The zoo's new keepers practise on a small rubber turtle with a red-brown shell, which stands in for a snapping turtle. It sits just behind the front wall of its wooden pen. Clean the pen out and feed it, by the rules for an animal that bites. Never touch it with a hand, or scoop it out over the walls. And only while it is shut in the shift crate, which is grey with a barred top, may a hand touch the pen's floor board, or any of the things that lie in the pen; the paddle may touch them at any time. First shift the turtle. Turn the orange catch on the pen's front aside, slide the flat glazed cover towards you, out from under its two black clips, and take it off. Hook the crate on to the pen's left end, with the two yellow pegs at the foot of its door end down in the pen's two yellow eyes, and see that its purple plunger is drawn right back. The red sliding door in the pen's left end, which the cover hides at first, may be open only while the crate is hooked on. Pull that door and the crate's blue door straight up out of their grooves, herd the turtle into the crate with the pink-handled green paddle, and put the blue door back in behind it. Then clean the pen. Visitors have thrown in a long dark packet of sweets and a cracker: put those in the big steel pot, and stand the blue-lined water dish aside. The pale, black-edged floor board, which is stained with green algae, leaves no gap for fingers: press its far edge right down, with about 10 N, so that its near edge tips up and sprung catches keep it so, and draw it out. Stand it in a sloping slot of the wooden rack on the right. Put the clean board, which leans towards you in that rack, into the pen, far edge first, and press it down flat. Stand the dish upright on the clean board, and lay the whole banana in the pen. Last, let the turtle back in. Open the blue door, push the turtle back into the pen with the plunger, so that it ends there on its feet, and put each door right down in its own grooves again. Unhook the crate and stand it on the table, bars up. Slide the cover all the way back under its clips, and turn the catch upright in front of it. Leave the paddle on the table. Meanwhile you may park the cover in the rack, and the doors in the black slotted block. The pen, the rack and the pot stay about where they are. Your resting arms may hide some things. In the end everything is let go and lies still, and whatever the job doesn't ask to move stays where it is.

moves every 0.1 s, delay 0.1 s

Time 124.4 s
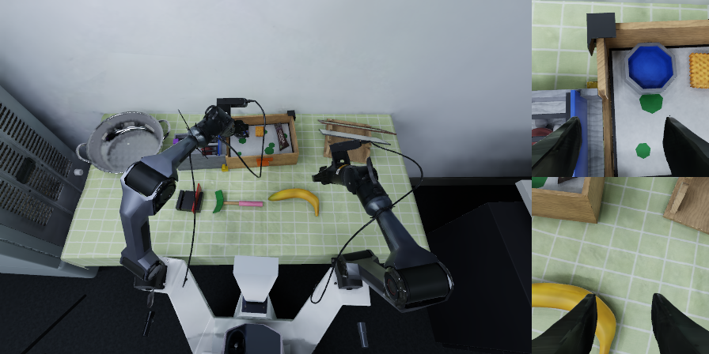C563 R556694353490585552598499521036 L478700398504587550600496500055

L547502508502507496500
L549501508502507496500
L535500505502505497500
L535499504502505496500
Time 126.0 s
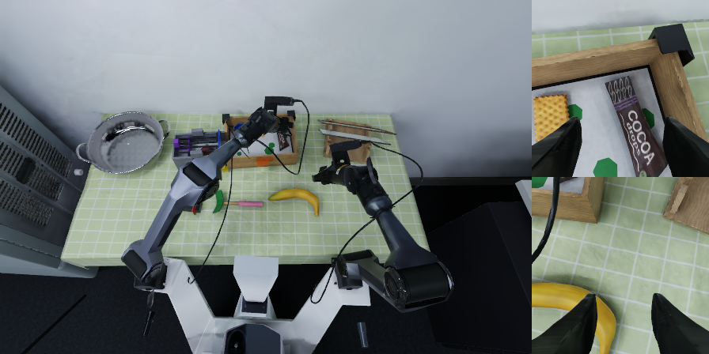C563 R556694353490585552598499521036 L518706409523580555597485482055

L514498496499503499500
L514497496499503499500
L513497495500503499500
L510497494
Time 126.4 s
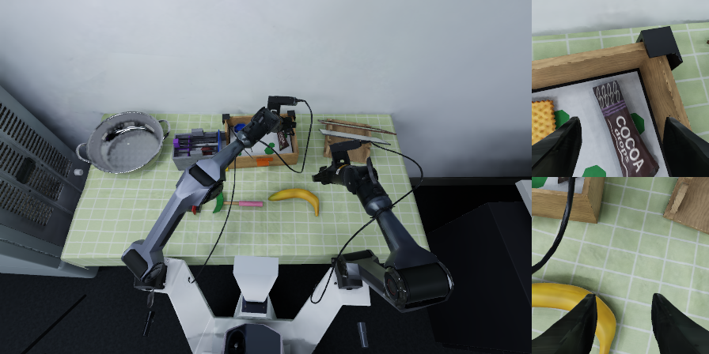C563 R556694353490585552598499521036 L521706410524580555597484480055

L508496494
L506496495
L506496495
L506496495
L506496495
L505496496
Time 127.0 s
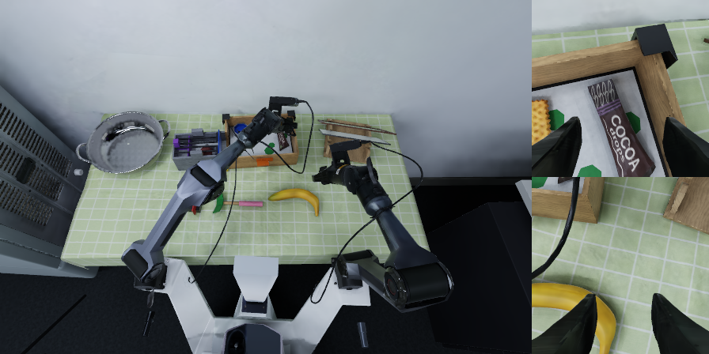C563 R556694353490585552598499521036 L522706409525580555597484480055

L503496497
L501496498
L500497499
L500497500
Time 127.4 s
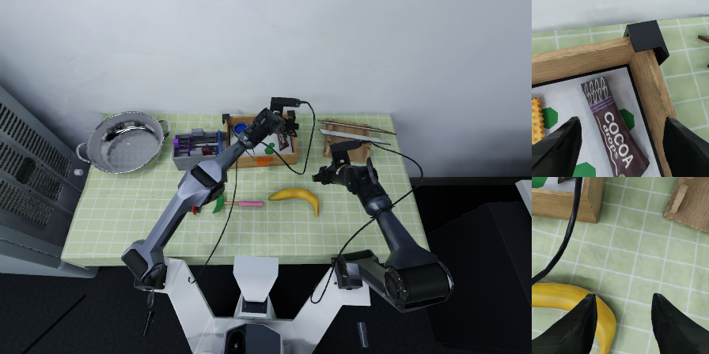C563 R556694353490585552598499521036 L523706408525580554596484479055

L500497500
L500498500
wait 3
L501514499499502501500
L501524498499503501500
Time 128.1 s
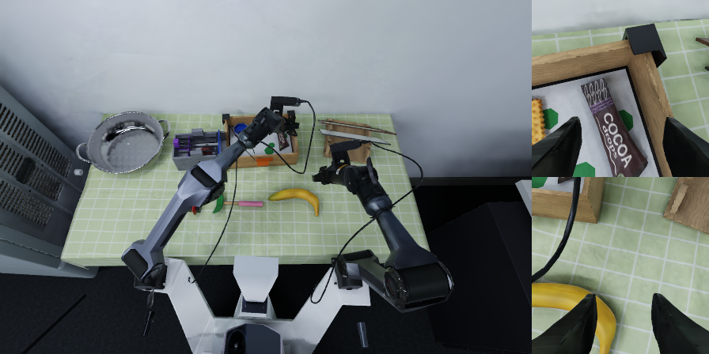C563 R556694353490585552598499521036 L522706408525580554596484478055

L502524499500503500500
L503519501
L503511503502501498500
L503508504502501498500
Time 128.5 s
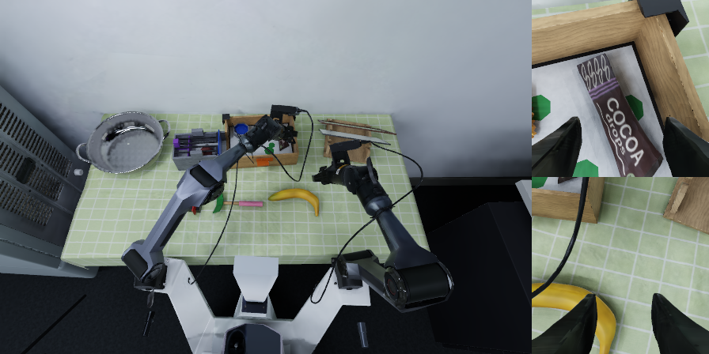C563 R556694353490585552598499521036 L523716407525582551596485476055

L502506504
L501507503
L500506503
L500506503
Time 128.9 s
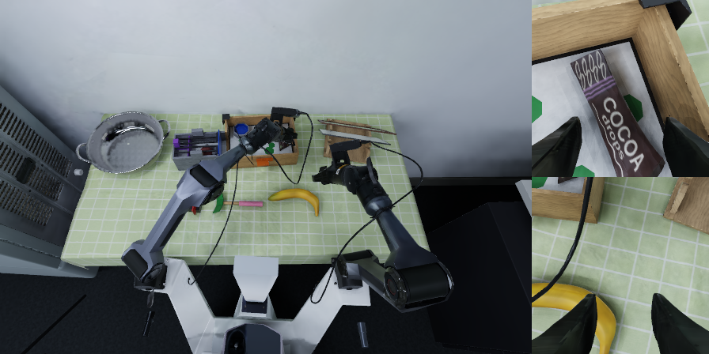C563 R556694353490585552598499521036 L523718407527581552596485475055

L500506503
L500509503
L499510503
L499507503
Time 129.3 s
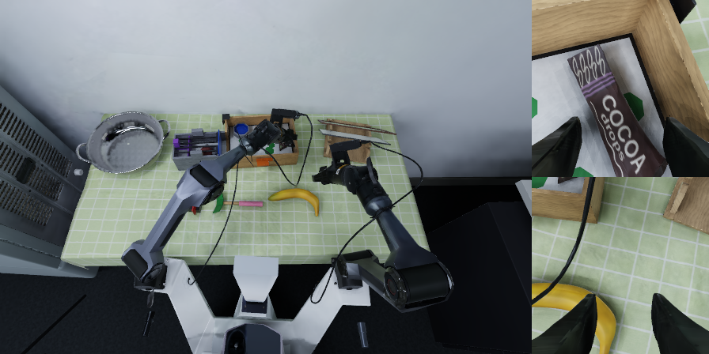C563 R556694353490585552598499521036 L523720407527581552595484475055

L499505504
L499503504
L499503504
L499503504
L499502504
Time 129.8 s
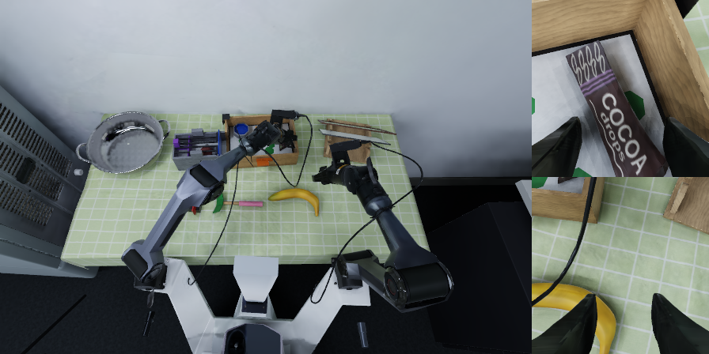C563 R556694353490585552598499521036 L523721407527581552595484475055

L499502503
L499500503
hold
hold
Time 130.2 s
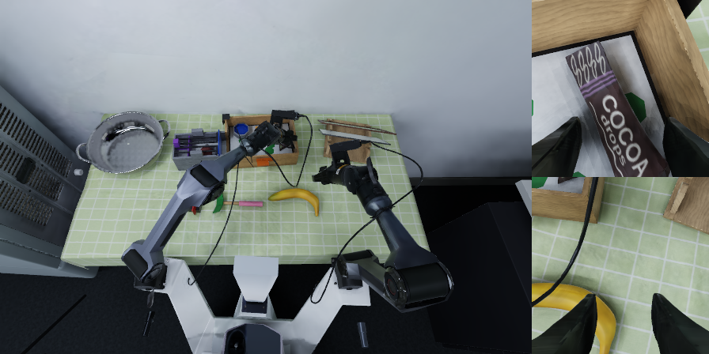C563 R556694353490585552598499521036 L524721407527581552595484475055

hold
L500500500500500500460
L500500500500500500460
L500500500500500500469
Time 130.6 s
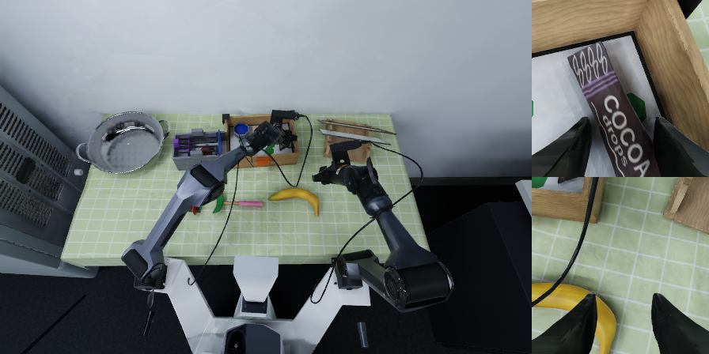C563 R556694353490585552598499521036 L524721407528580553595484475026

L500501499500500500485
L500501499500500500486
L499501499500500500486
L499484499
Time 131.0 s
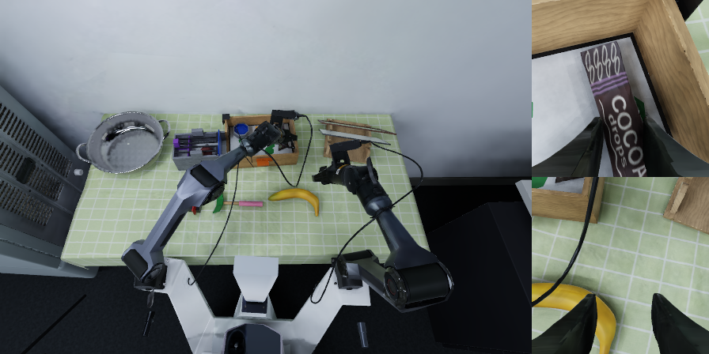C563 R556694353490585552598499521036 L524721407528580553595484475026

L499468498
L498456498
L498448497
L499461496
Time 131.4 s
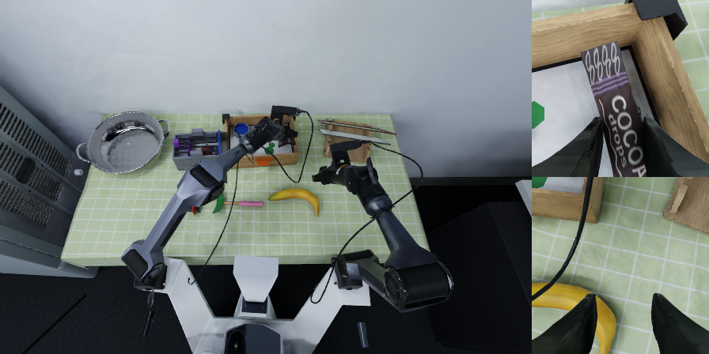C563 R556694353490585552598499521036 L523712408527580553596485475026

L500477496
L500490497
L500494497
L501496497
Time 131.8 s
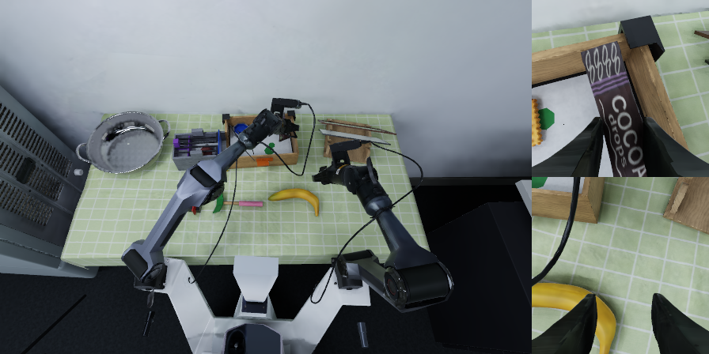C563 R556694353490585552598499521036 L523707408527580554596485475026

L501497497
L500497498
L500497499
L500497500
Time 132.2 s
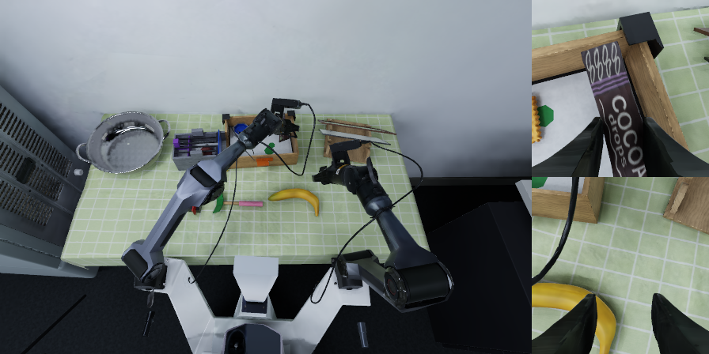C563 R556694353490585552598499521036 L523707407527581553596484475025

L500497500
L500497500
L500497501
L500497501
L500498500
hold
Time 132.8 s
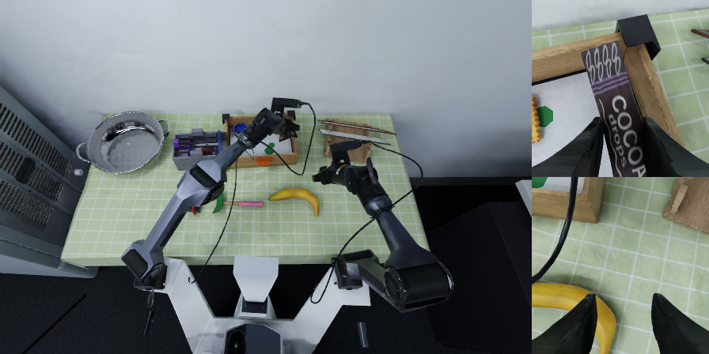C563 R556694353490585552598499521036 L524706407527580553595484475025

hold
hold
hold
hold
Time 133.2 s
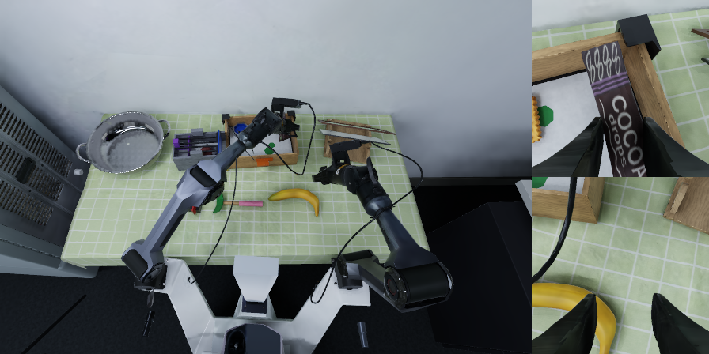C563 R556694353490585552598499521036 L523706407527581553595484475025

hold
hold
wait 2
L490490494500497500490
L480481487499494501490
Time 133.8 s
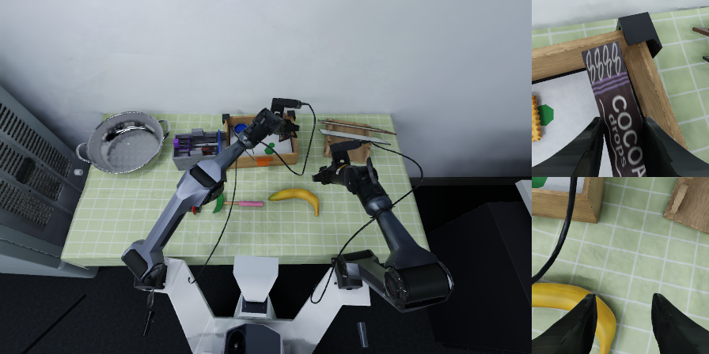C563 R556694353490585552598499521036 L523706406527581552596485475025

L480480488499493500490
L474480491499493501490
L467485491499493502490
L459489490497492504490
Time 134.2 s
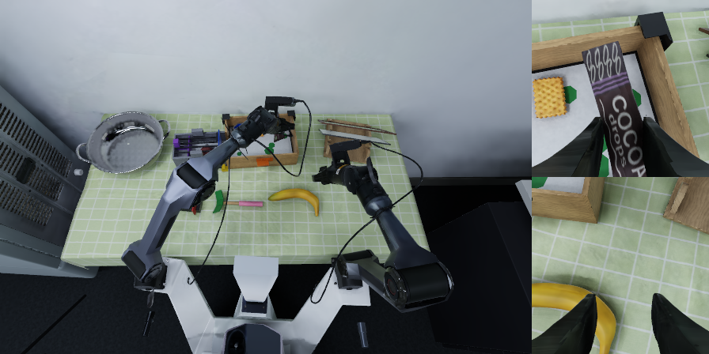C563 R556694353490585552598499521036 L515699401523582552597485482025

L467492495498493503490
L465495498498494503490
L460500497498495504490
L454503497497494504490
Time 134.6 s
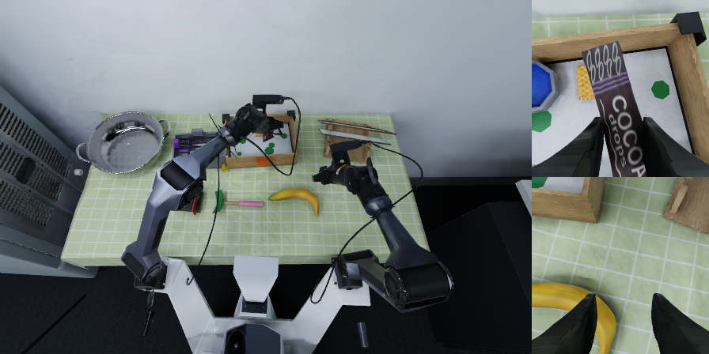C563 R556694353490585552598499521036 L503696399517585551599487489025

L464502500498495503490
L464501500498495503490
L462501499498495503490
L456502498498495503490
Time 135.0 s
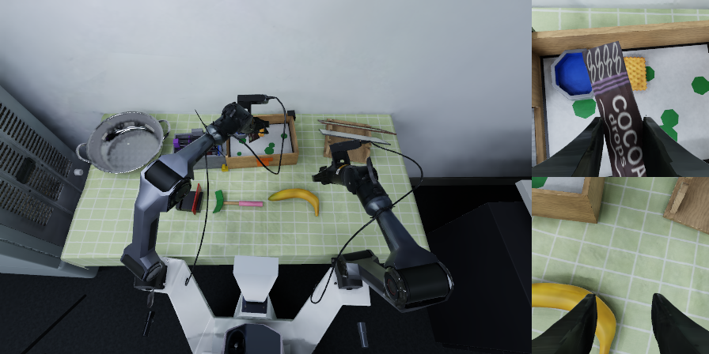C563 R556694353490585552598499521036 L491696399511586549599489496025

L465501499499496502490
L464501499499496502490
L463502498499495502490
L457502498498494502490
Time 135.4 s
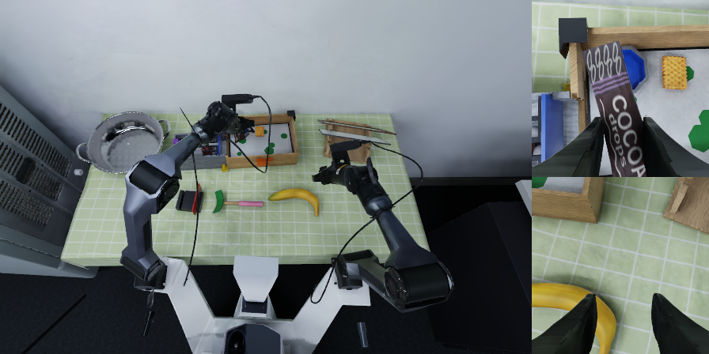C563 R556694353490585552598499521036 L478696398507587549600491502025

L466502499498495501490
L465502498499495501490
L463502497499494501490
L458503497499493501490
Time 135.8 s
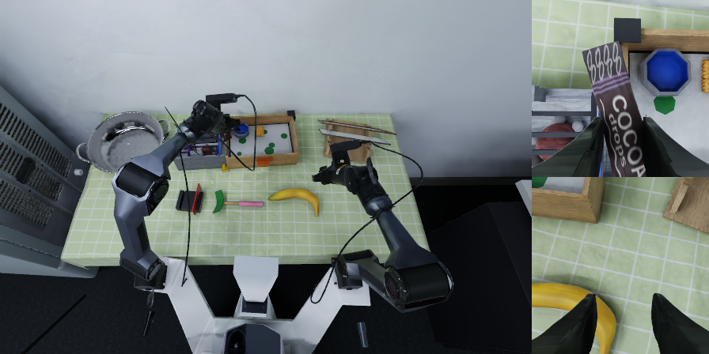C563 R556694353490585552598499521036 L466696397503588548599492508025

L466502498499494500490
L466503498499494500490
L464503497499493500490
L458503497499492500490
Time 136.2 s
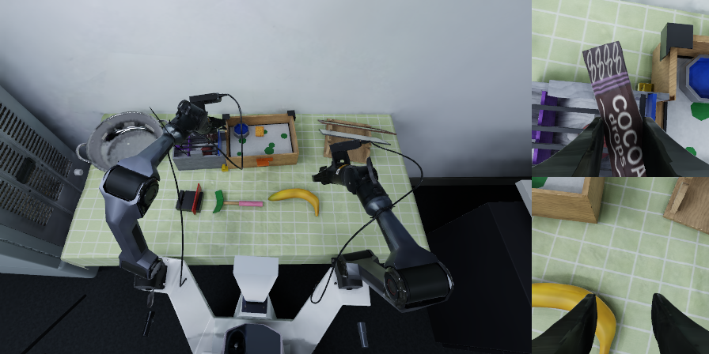C563 R556694353490585552598499521036 L453696397499588548598493516025

L466502498499494501490
R493501506500500500490 L466502498499493500490
R486501512501500501490 L464503497499493500490
R481502518501501501495 L458503496499491500490
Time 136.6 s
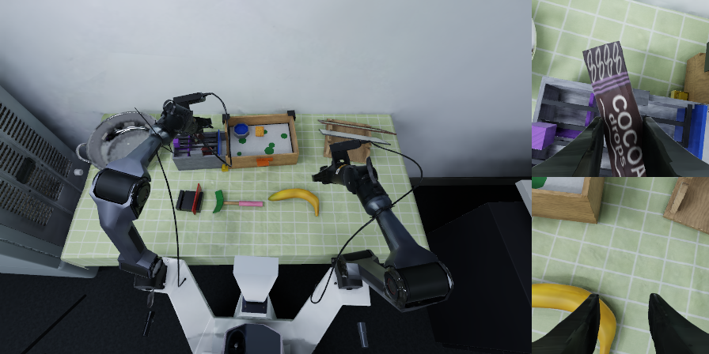C563 R554694354490585551598500520027 L441696396495588547597493525025

R485501516 L466503497500493500490
R481501520 L466503497500493500490
R476501524502501500500 L464503497500492500490
R471502529 L458503497500491500490
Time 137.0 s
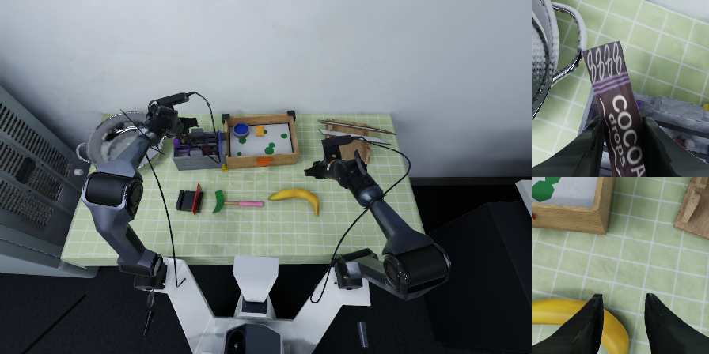C563 R548695360490585552598500519026 L429697395490588547594493533025

R477501524 L466503498500493500490
R476501524503501500500 L466504498500493500490
R474501525 L464505499500492500490
R470502529503501500500 L458506499500490500490
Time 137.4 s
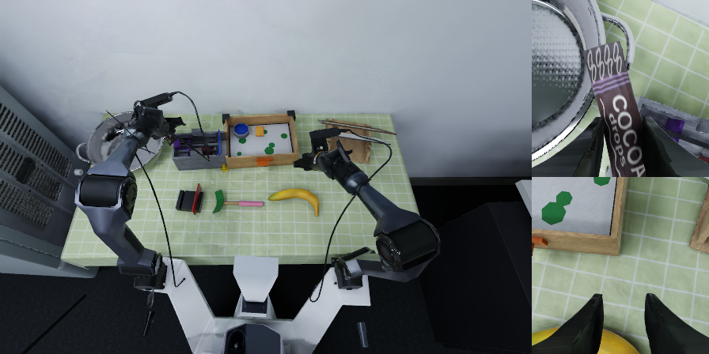C563 R541696367491584553599499517026 L417697394486588546591492542025

R476501523 L466505499500492500490
R475501523502501500500 L466509501499493500490
R473502525502501500500 L464512503498492501490
R470503527 L458515504498491501490
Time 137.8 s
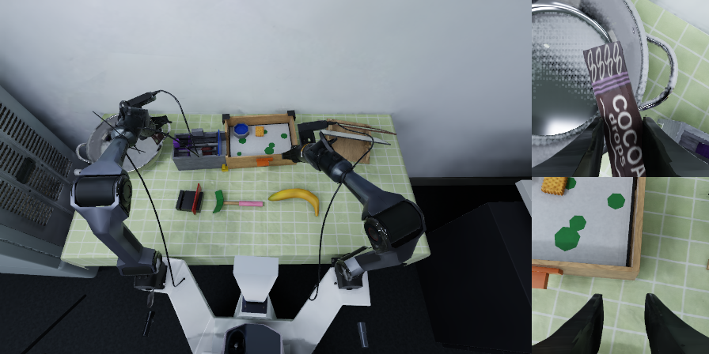C563 R532696376492583555599499516026 L405697394481587546586492550025

R477503520501501500500 L467514505498493500490
R477503520 L466515507499493501490
R476503522501501500500 L464516510499492501490
R472504525501501499500 L459519511498491501490
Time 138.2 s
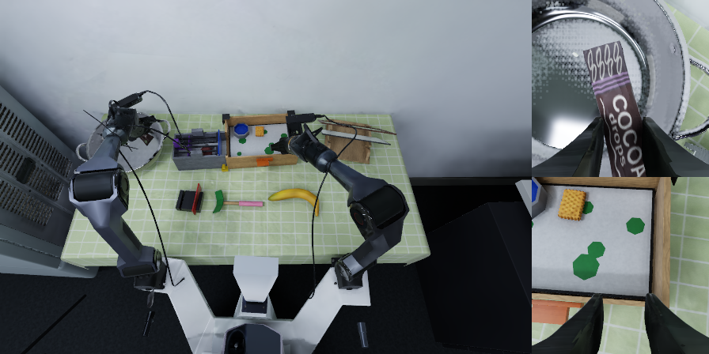C563 R524697384491582556599501514026 L394701396477587543581492558025

R478504519 L466516509498493501490
R477504520500501499500 L466517509498493501490
R474504523500502499500 L465518510498493501490
R470505526 L460520511497492501490
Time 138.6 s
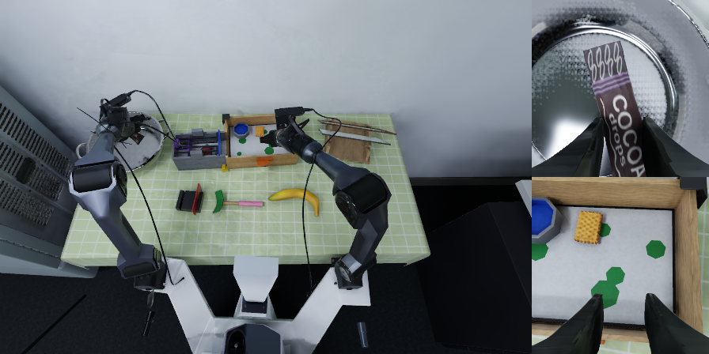C563 R516698392492582557599501513026 L383705399474588540576493564025

R469505527501502499500 L464524509497492501490
R469505528 L469527507497493501490
R469505528501502499500 L474529505497494501490
R469505527 L482532505498496501490
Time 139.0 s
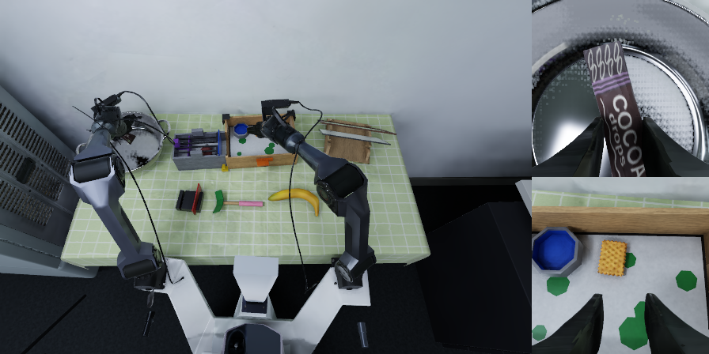C563 R505700402493581558599501511026 L373712402470588536571495570024

R472505524501502499500 L488532504
R476504520 L493530503
R480503515 L496528500
R486502509 L497524498
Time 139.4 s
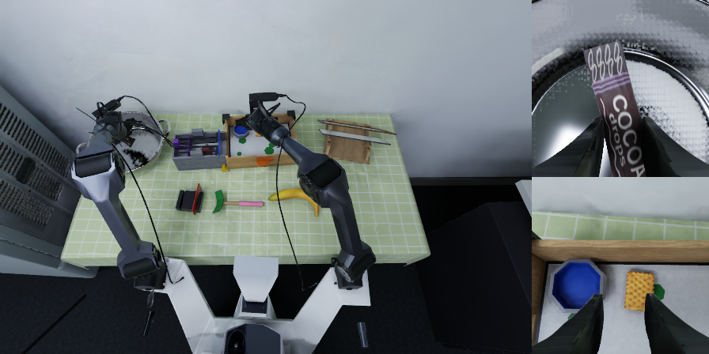C563 R496701411494580560600501508026 L371719403469588537570495571024

R488503507 L497521498
R489503505 L497519498
R489503505 L498518498
R490503503499500499500 L498517497
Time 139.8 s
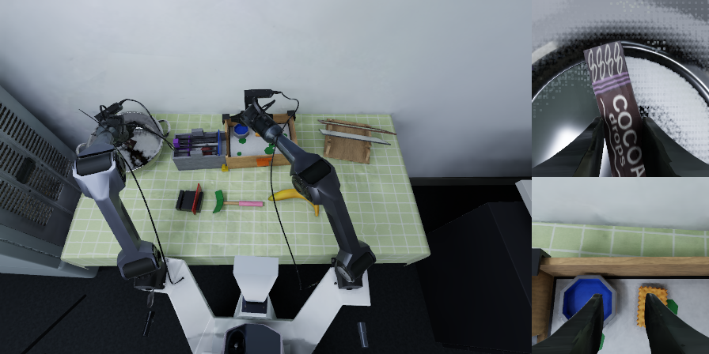C563 R493702414494580560600501508026 L371722403469587537570495571024

R491502503 L498517497
R492502502 L498516497
R492502502 L498517498
R493502501 L498516498
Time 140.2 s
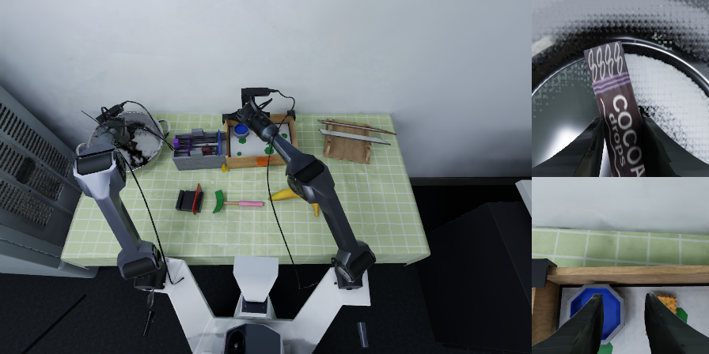C563 R491702416495580560600501507026 L370724403469587537570495571024

R494502499 L499514497
R496502498 L499512497
R497502497 L499511497
R497501497 L499510497
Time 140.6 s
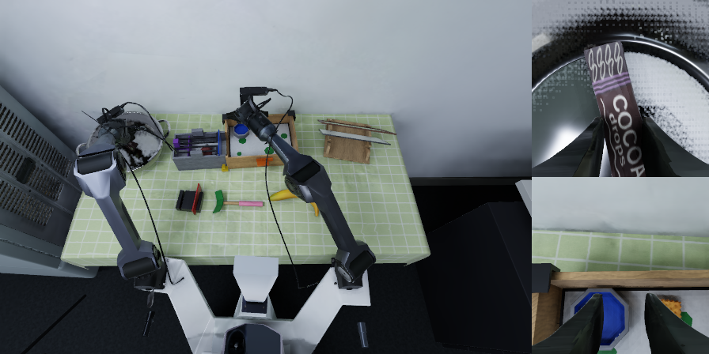C563 R490703417495580560600501507026 L370725403469587537570495572024

R497501497 L499510497
R497501497 L499508498
R498501497 L499505498
R499501498 L500502499
